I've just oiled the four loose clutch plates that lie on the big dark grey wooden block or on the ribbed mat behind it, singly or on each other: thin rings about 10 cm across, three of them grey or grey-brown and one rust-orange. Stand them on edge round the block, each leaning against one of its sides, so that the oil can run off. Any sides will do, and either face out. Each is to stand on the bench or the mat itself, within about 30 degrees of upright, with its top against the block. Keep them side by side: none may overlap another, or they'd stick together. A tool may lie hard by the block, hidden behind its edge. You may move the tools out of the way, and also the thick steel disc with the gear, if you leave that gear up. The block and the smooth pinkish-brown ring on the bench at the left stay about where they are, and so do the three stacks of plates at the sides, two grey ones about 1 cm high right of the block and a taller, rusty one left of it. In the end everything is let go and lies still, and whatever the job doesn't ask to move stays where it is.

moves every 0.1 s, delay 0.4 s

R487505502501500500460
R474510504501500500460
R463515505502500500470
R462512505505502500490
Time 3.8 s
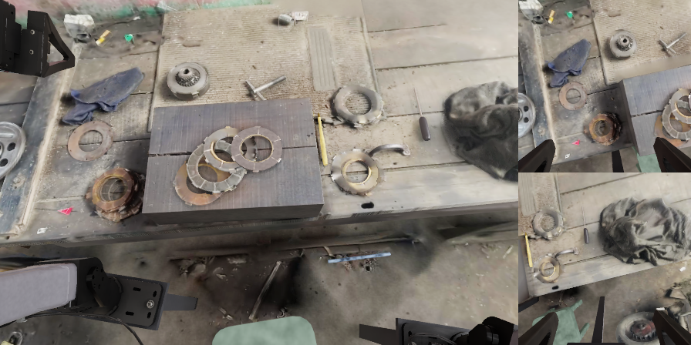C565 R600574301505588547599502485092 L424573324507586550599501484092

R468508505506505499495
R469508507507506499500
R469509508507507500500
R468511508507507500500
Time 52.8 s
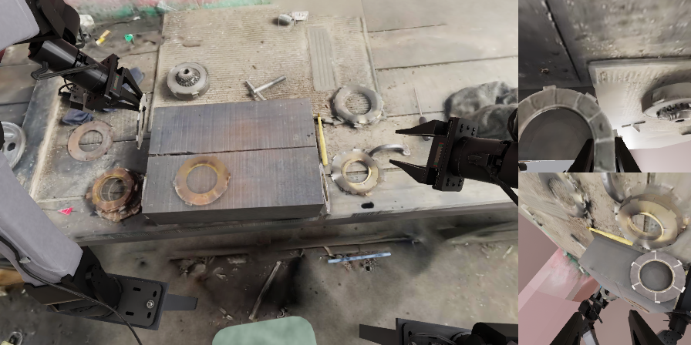C565 R552614310442561554482554418046 L436629350551586504498497600020

L513512495496498488500
L513509495496498489500
L512507495496498489500
L512506495496498489500
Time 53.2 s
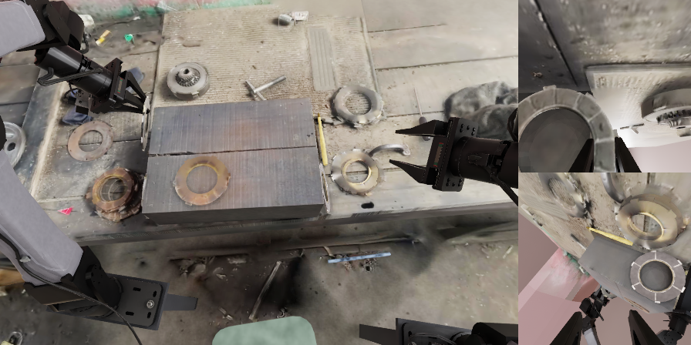C565 R552614310442561554482554418046 L436632350552585504497497600020

L512506494496499489500
L512506494495499489500
L511505495496499490500
L509502496497499492500
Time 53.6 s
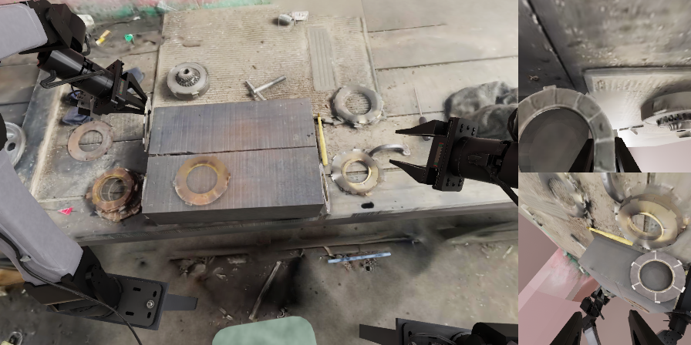C565 R552614310442561554482554418046 L436632350552585505496497600020

L507498497499499494500
L504496500500500496500
L502497500
hold
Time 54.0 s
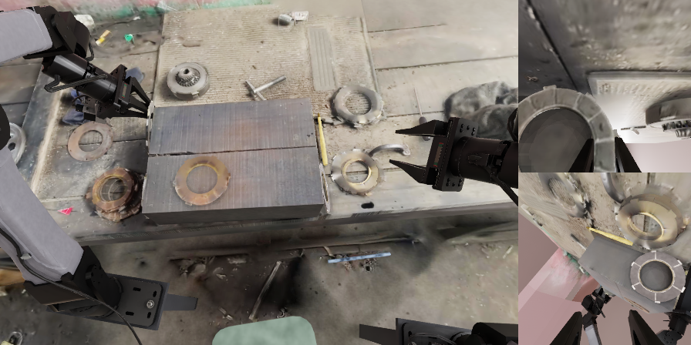C565 R552614310442561554482554418046 L438634349557582502496501600020

hold
hold
hold
L499500500500500501524
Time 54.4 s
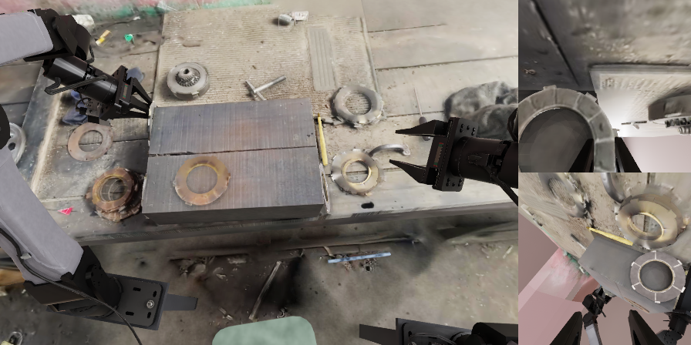C565 R552614310442561554482554418046 L439634349560580502495501600020

L499500499500500501524
L499500500500500501515
L500500500
L499500500
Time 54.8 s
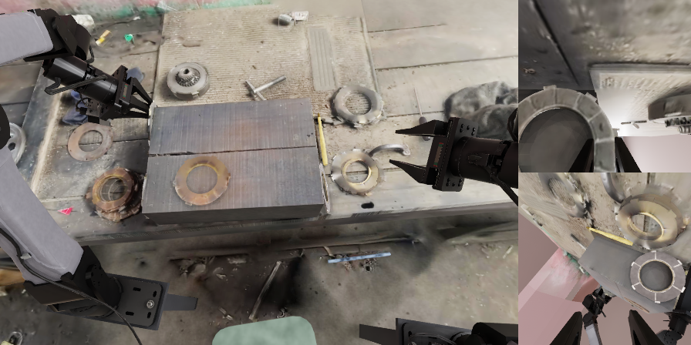C565 R552614310442561554482554418046 L439634349561580502495501600024

L499500500
L491491498501501502500
L482483496502502504500
L480476491506506509500
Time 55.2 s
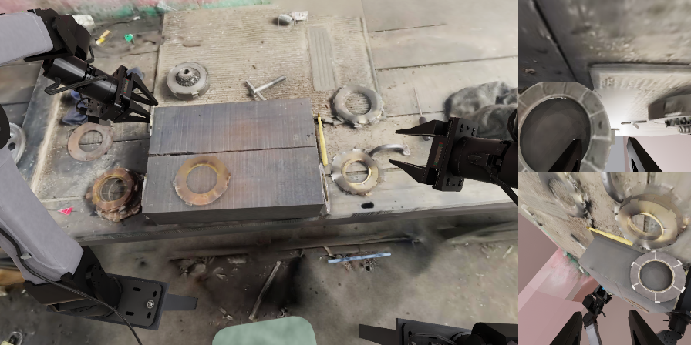C565 R552614310442561554482554418046 L439634349561580502495501600043

L481472488511509514500
L488468482514512518500
L491466479516514520500
L494472476515515522500
L497478476514516523500
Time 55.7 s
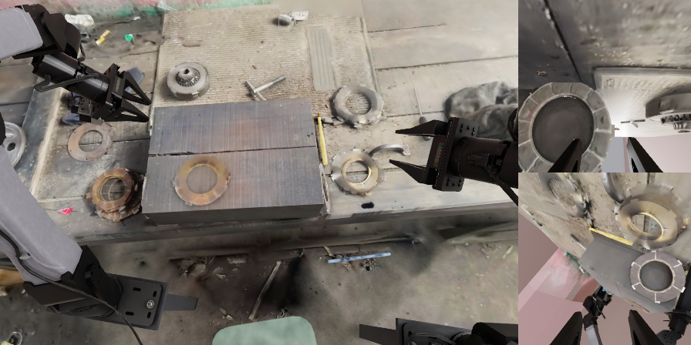C565 R552614310442561554482554418046 L435631348558582502497500600043

L499483477514516524500
L499483479515516524500
L499484482517515525500
L500484486519515525500
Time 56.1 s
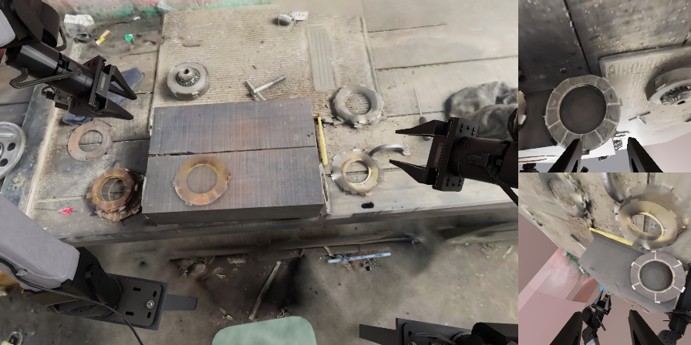C565 R552614310442561554482554418046 L433621341544589509510485598043

L502486488520516525500
L504487490520515525500
L505488491520515524500
L506489493520515524500
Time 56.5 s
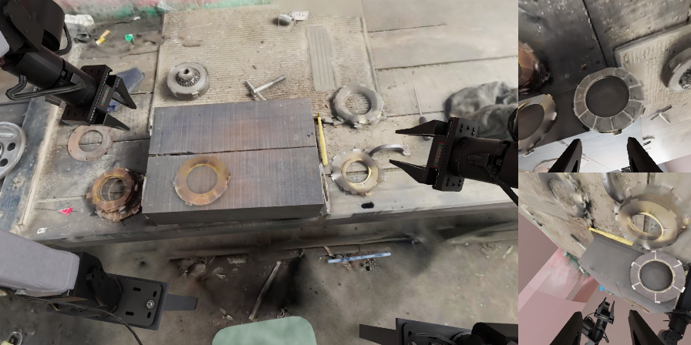C565 R552614310442561554482554418046 L435618332531594512525479594043

L506490494521515524500
L507490495522514524500
L507490495522514523500
L507489497523513522500
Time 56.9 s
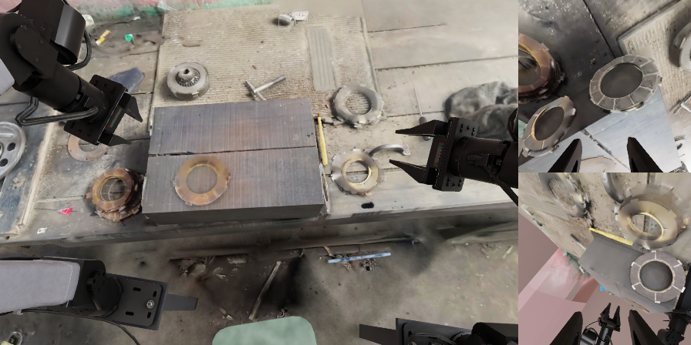C565 R552614310442561554482554418046 L440616322515597521548475584043

L506489498523512521500
L507489498524511521500
L508489498525510520500
L509488498525510518500
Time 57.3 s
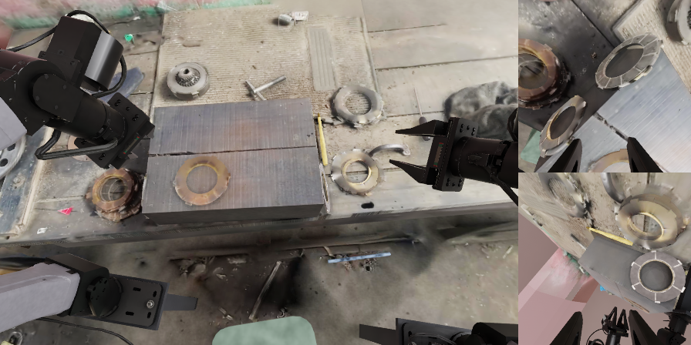C565 R552614310442561554482554418046 L445617314501595531569477569043

L508488499525510517500
L509487499526509516500
L510487497526510515500
L509487496525509514500
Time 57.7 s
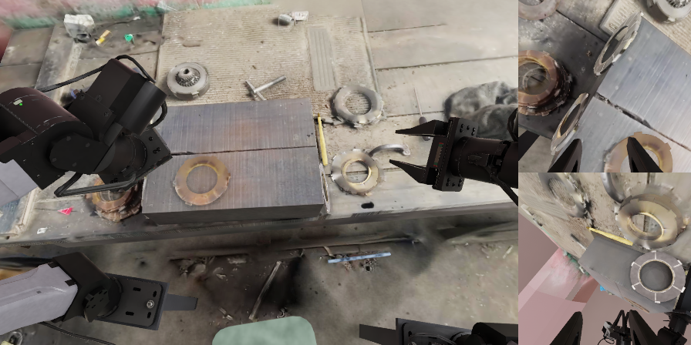C565 R552614310442561554482554418046 L449618308492590542584483552043

L503487501521504509500
L500488502520503508500
L500490501518504509500
L502492498517506510500
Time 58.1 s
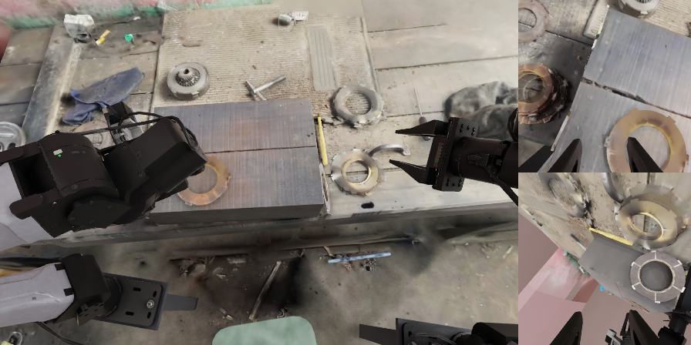C565 R552614310442561554482554418046 L455619302488581558594491533043

L501492500515504508500
L499492502514502507500
L498492502513502506500
L500492500513503506500
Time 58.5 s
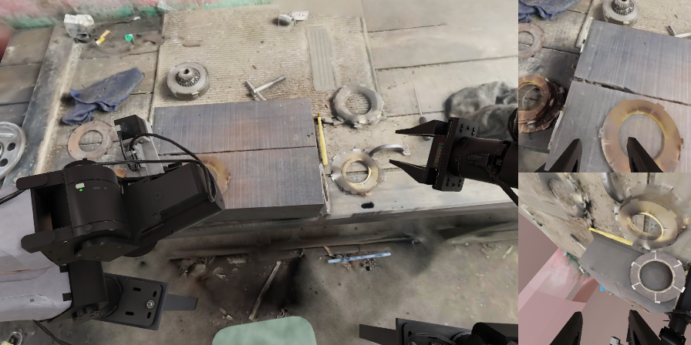C565 R552614310442561554482554418046 L458618299488572569597496522043

L500492500513504506500
L500492500513505506500
L498492502512503505500
L497492504511501503500
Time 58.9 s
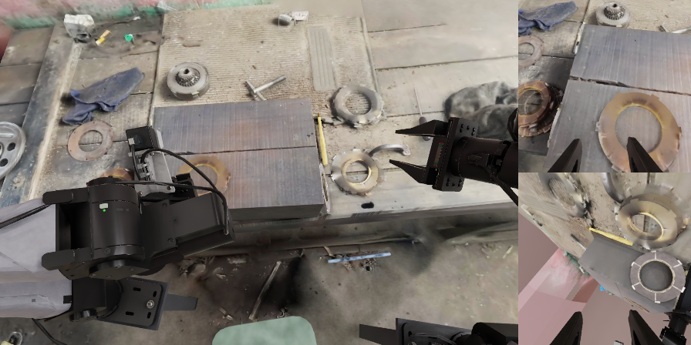C565 R552614310442561554482554418046 L459618298487568572598500518043

L496492506510500502500
L497492506509500501500
L497492506509501501500
L497492506509501501500
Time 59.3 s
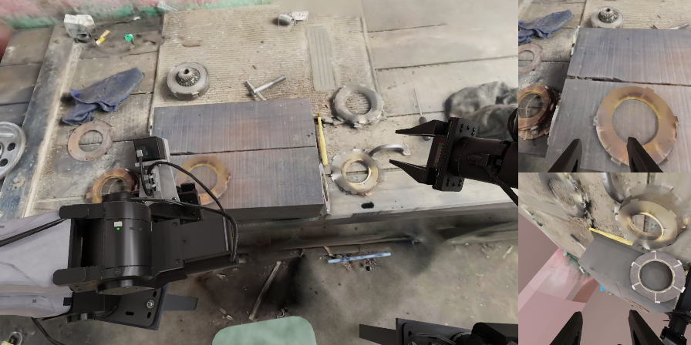C565 R552614310442561554482554418046 L460619296487564576599504514043

L497493505508501501500
L499492504506500499500
L500494503504500499500
L500496502
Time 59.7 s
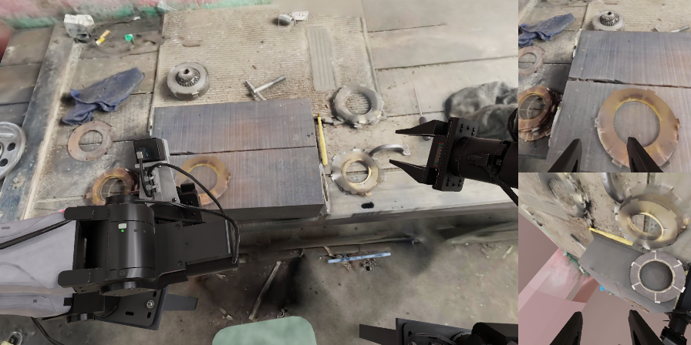C565 R552614310442561554482554418046 L459619296486562577599504514043

L501497501
hold
hold
hold
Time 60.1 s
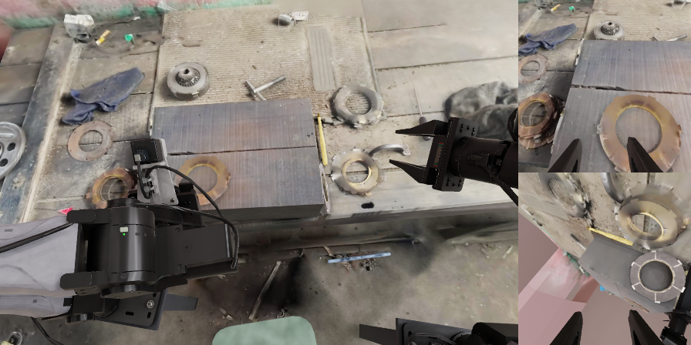C565 R552614310442561554482554418046 L459617298486557581599504514043

hold
L500508506
L499513511
L499518514
L501517515
L506511510500502497500
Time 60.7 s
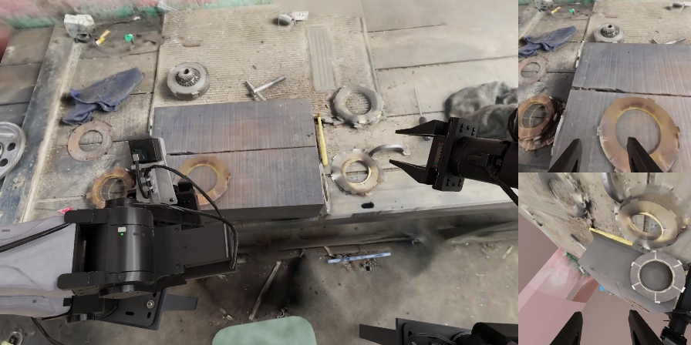C565 R552614310442561554482554418046 L459617298487557581599504514043

L508510507500502497500
L508510505500502497500
L506512505
L505511504
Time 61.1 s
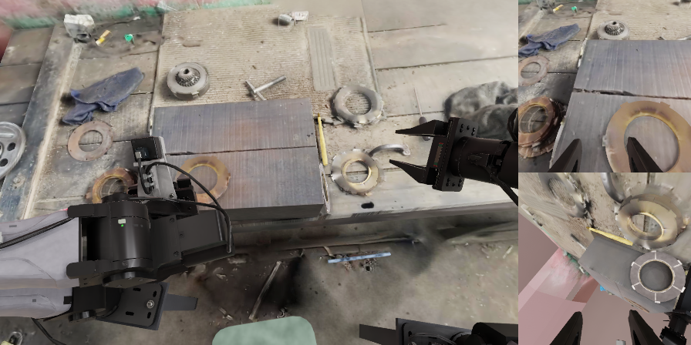C565 R552614310442561554482554418046 L456622301484557581599506515043

L505511504
L504513503
L503514503
L503512502
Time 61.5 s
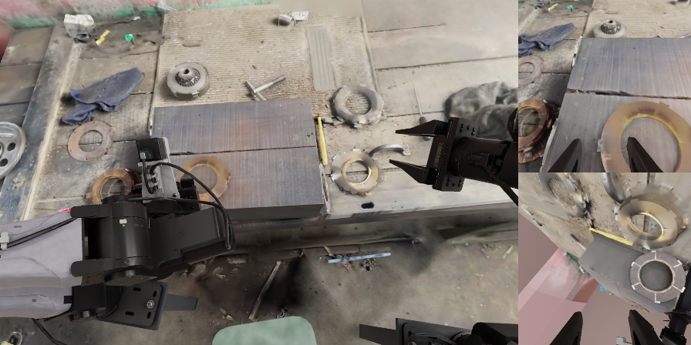C565 R552614310442561554482554418046 L457624302487556582599504513043

L504508502
L504506502
L503506502
L503506502
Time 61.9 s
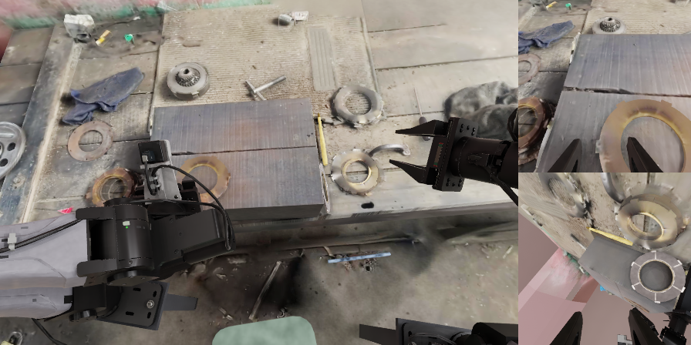C565 R552614310442561554482554418046 L457626302487556582599505513043

L503506502
L502506502
L501504501
L501503500
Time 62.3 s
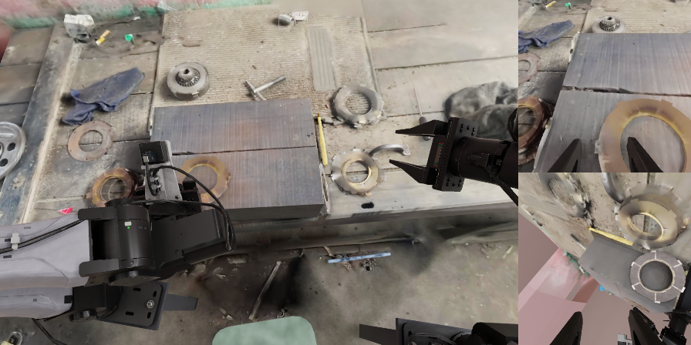C565 R552614310442561554482554418046 L458626302487556582599504513043

L501502499
L500502499
L500502499
L500502499
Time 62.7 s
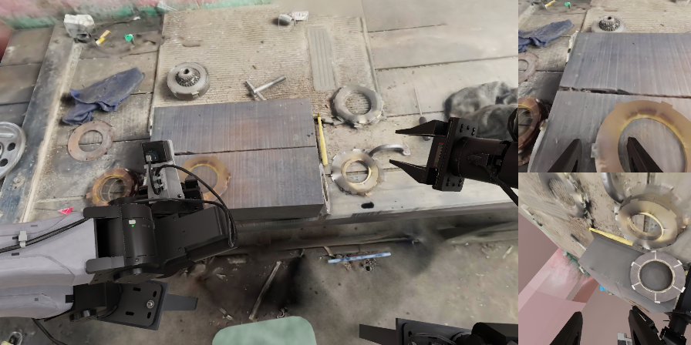C565 R552614310442561554482554418046 L458627303487556582599504513043

L500502499
L500502498
L500502498
L500502498
L501502499
L501502499499500499494
L501502499499500499494
L500502499499500500488
L499501499499500501488
L498501499499500501488
L498501499499500501488
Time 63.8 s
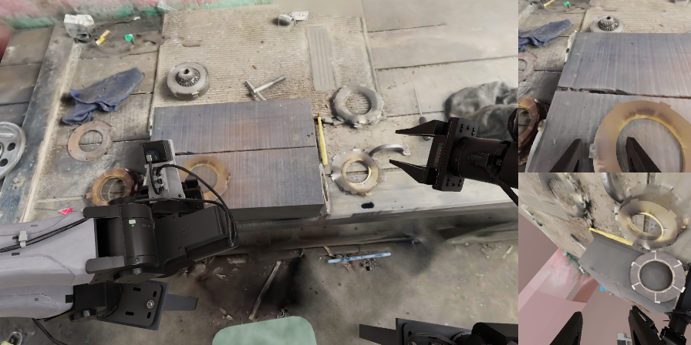C565 R552614310442561554482554418046 L458627303488556582599503513040

L498501499499500501488
L498501499499500501489
L498501499499500501489
L498501499499500501494
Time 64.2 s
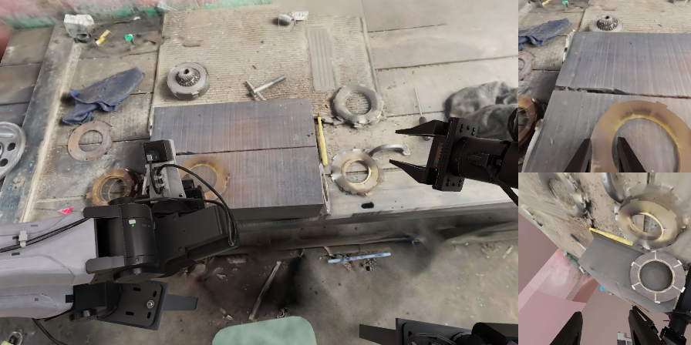C565 R552614310442561554482554418046 L459627303488556582599502513023

L498501499499500501494
L498489499499500501494
L497478499499500501504
L497469499
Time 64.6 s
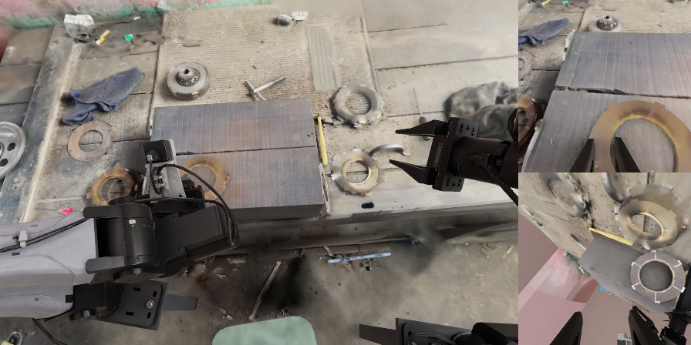C565 R552614310442561554482554418046 L459627303488556582599502513019

L498462501
L500465504505499499500
L500472505506499499500
L499480505506499499500
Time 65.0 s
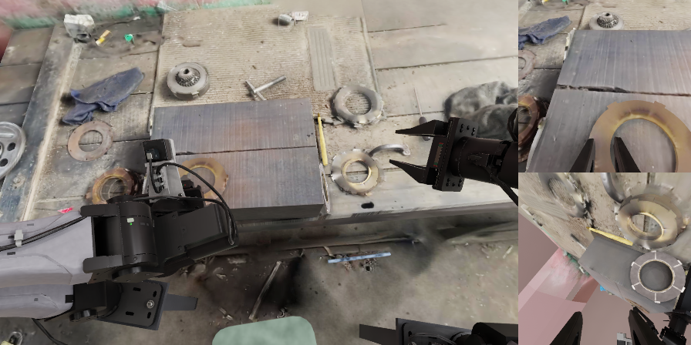C565 R552614310442561554482554418046 L458626302487560579599505512019

L501481506507499498500
L504480507508499496500
L505480507508499495500
L504481507508499496500
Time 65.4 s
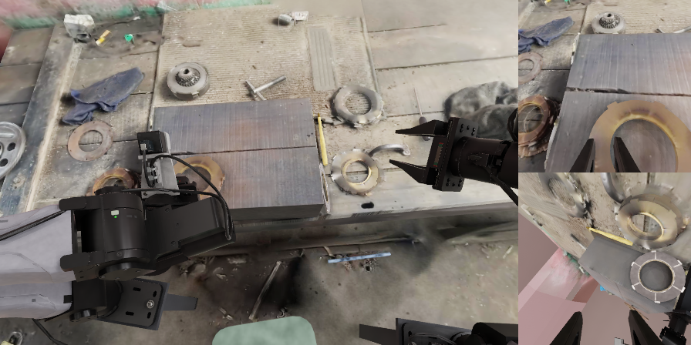C565 R552614310442561554482554418046 L457622301486562577599508512019

L502485507507499497500
L500490505506499499500
L500495503504500500500
L500497502
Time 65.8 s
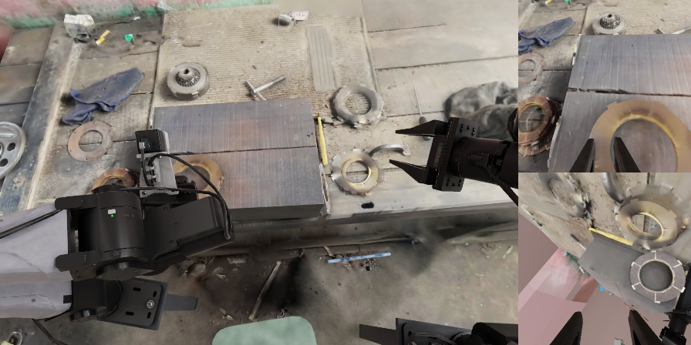C565 R552614310442561554482554418046 L458619301487561578599505512019

hold
hold
L502501500
L502502500
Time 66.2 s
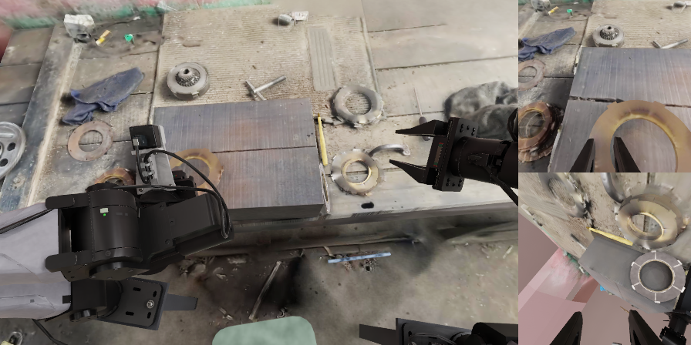C565 R552614310442561554482554418046 L458617303487557581599504513019

L502502500
L501502500
L501502500
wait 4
L500502499
L499502499
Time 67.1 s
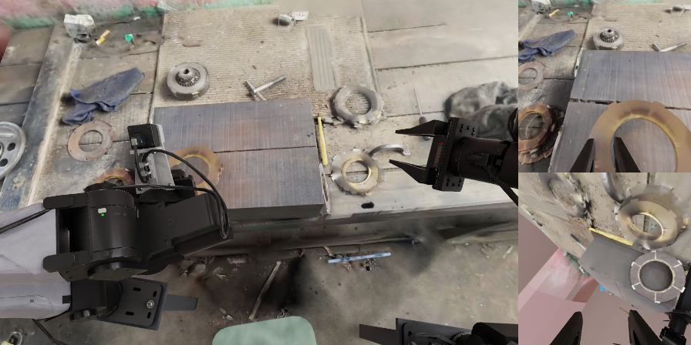C565 R552614310442561554482554418046 L458616303487557581599503513019

L501499506496500500500
L502495512493500499500
L505492520489501497500
L512487523486504494500
L516487527484507493500
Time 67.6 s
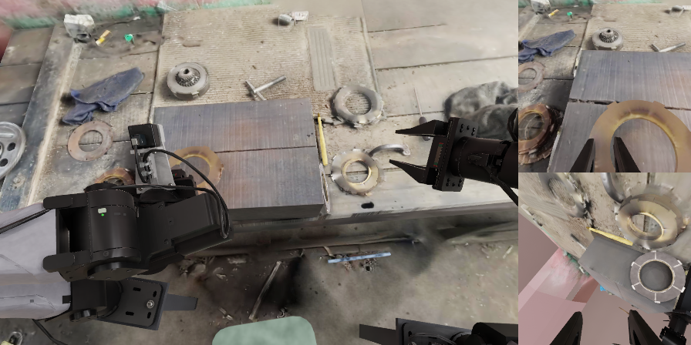C565 R552614310442561554482554418046 L458616303487557581599504513019

L519489528483510492500
L520493531481512492500
L522496533479513491500
L524496536478514490500
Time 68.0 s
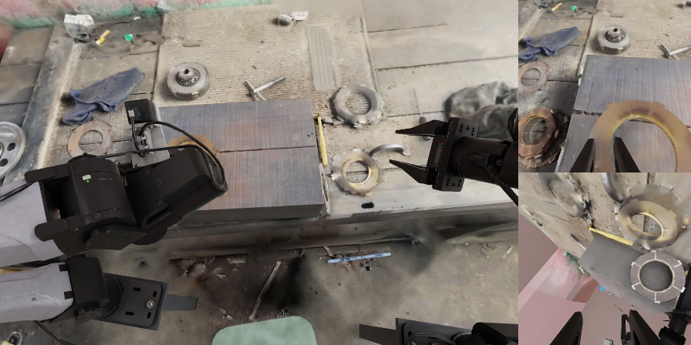C565 R552614310442561554482554418046 L456613311485565575599504517019

L525497537478515488500
L524500537477516488500
L522503535476516489500
L521507533475516489500
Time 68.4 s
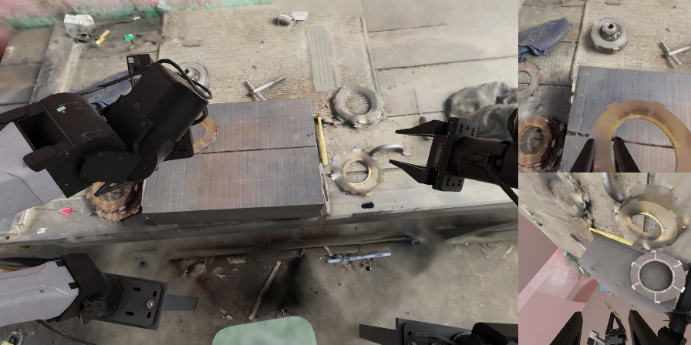C565 R552614310442561554482554418046 L457610322490578562599502513019

L520509531474516488500
L517508517479513489500
L516509516480512489500
L516510517479512488500
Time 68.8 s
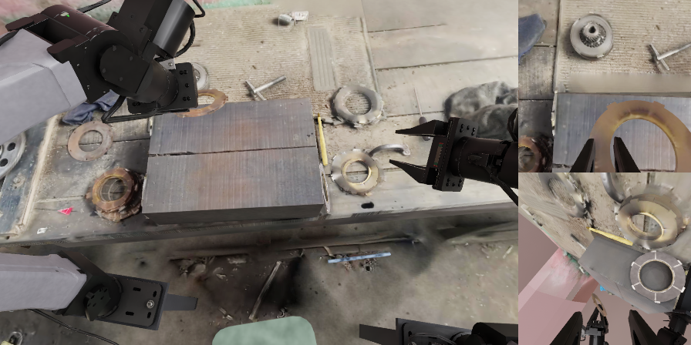C565 R552614310442561554482554418046 L461609338500589546600497505019

L515508514483509489500
L511513515483508488500
L510514510481509488500
L512515517481510486500
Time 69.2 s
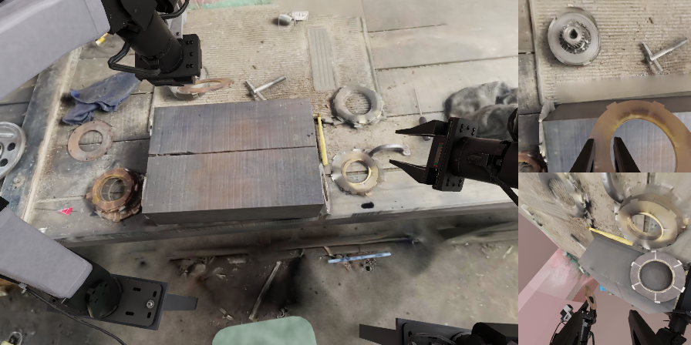C565 R552614310442561554482554418046 L463610348509595530600492497019

L510520517481509485500
L509526505479510484500
L511528498478511483500
L514531486477512481500
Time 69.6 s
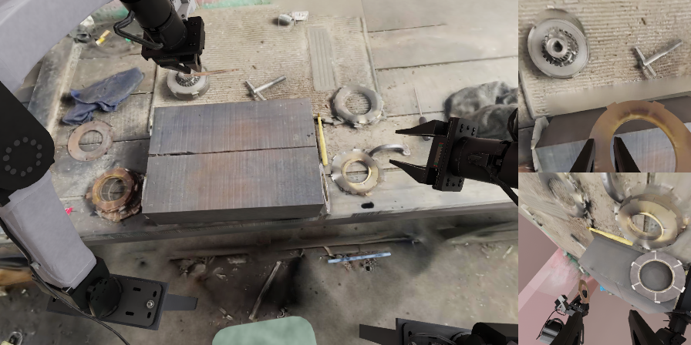C565 R552614310442561554482554418046 L464613359516597519599485493019

L517533476475513480500
L518532464475513481500
L519526463478512482500
L519519464481509484500
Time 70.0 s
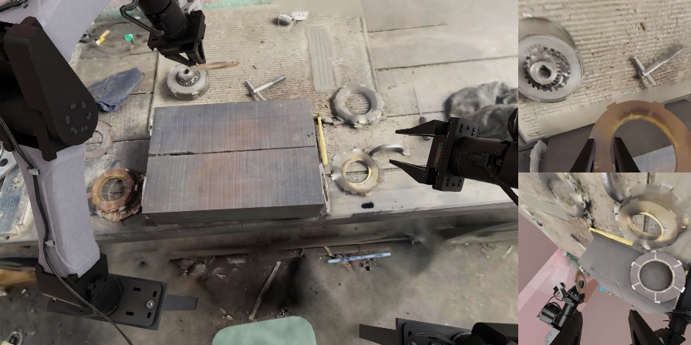C565 R552614310442561554482554418046 L464621365526597503596475488019

L517516467482507486500
L514517473484504488500
L513518477485503490500
L512518479486502491500
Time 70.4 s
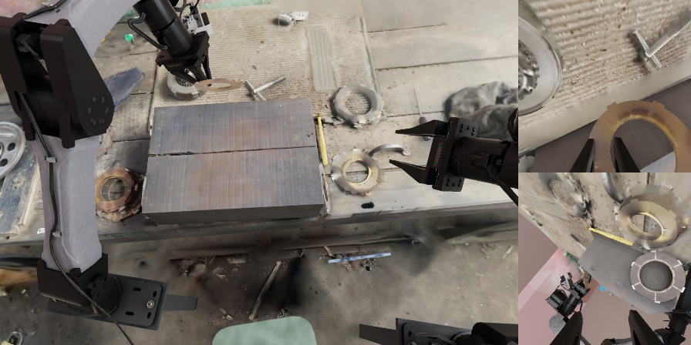C565 R552614310442561554482554418046 L466630358534593484591464481019

L511517482487501492500
L511516482487500492500
L511515483488500492500
L511516484488500492500
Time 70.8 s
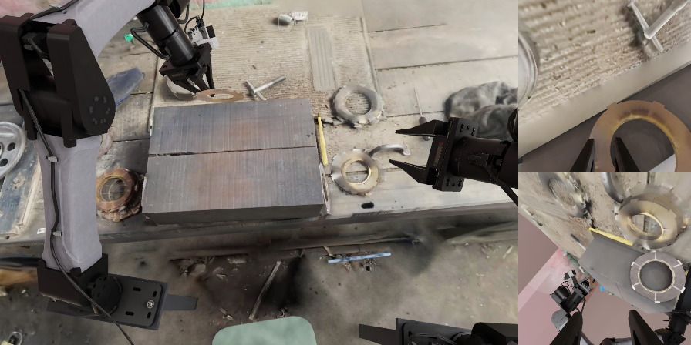C565 R552614310442561554482554418046 L467633355536591478589459479019

L512515485489500492500
L512512487489499492500
L511509488490499492500
L511507489491498492500
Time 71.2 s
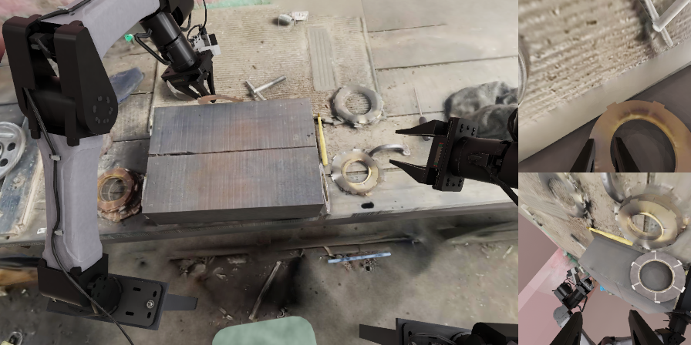C565 R552614310442561554482554418046 L466636354536590474589458479019

L511505489492498493500
L511505489492498493500
L510504491492498493500
L508503493494499494500
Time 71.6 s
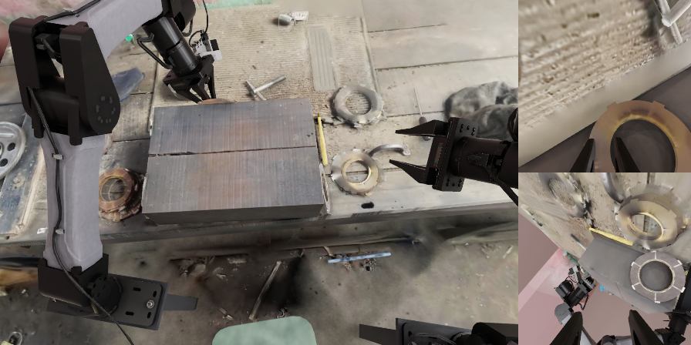C565 R552614310442561554482554418046 L466638353536589472588458479019

L506500494495499496500
L503496495497500498500
L501495496
L500496497
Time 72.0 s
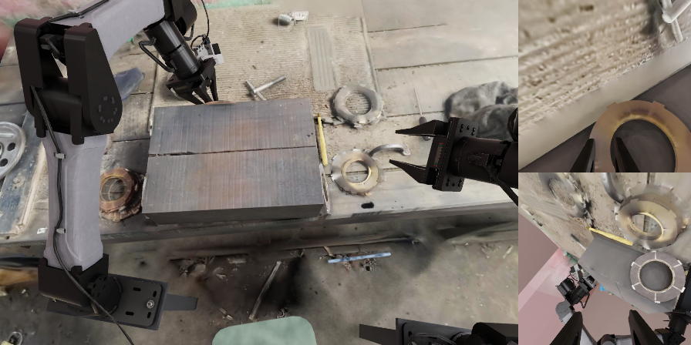C565 R552614310442561554482554418046 L468640351540586468587453483019

L500496497
L500496497
L499497498
L499499499
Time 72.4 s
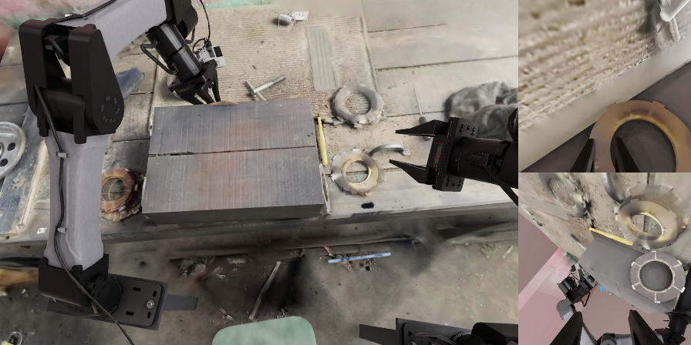C565 R552614310442561554482554418046 L469640351542585467586451484019

hold
hold
hold
L499501500500500500528
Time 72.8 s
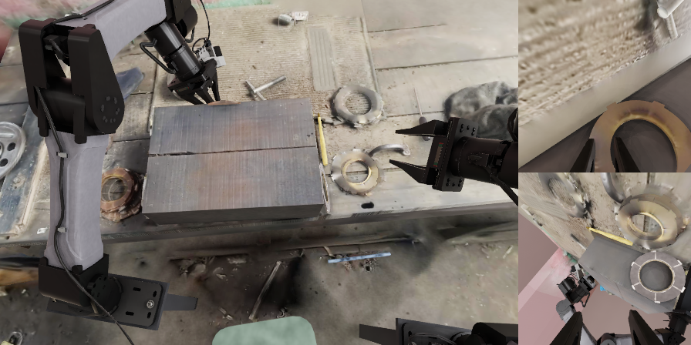C565 R552614310442561554482554418046 L469639351542584466586451484019

L499501499500500500528
L500501501501500500517
L501502503
L500502503
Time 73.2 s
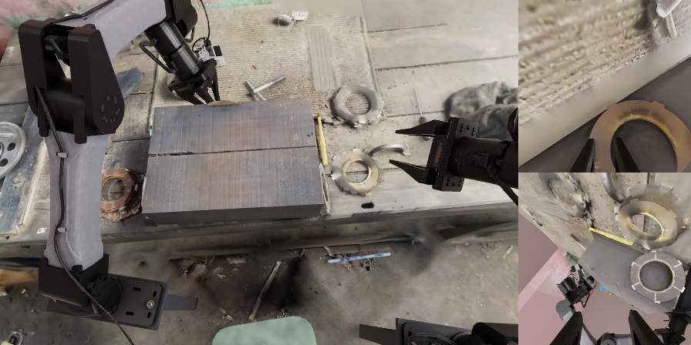C565 R552614310442561554482554418046 L469639350542584466586451484024

L500502503
L500495510504498500500
L500489516506496500500
L498472518508491502500
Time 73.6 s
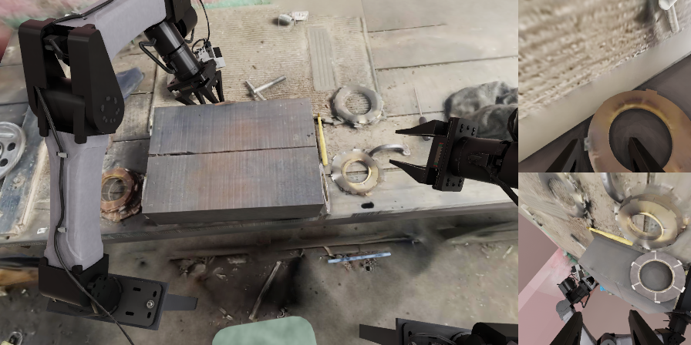C565 R552614310442561554482554418046 L469639350542584465586451485046

L497457519509487503500
L491443511509481505500
L487426505510477507500
L475424500509474507500
L466433498507472508500
L454458497501471507500
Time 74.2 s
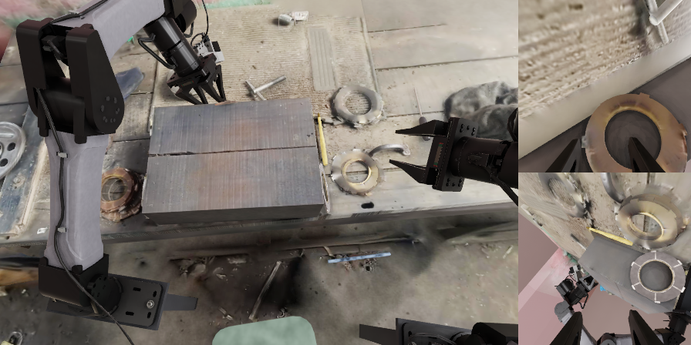C565 R552614310442561554482554418046 L470636352543585469587452489046

L448476499497472506500
L457486500497478505500
L459484499498479505500
L459478497500479504500
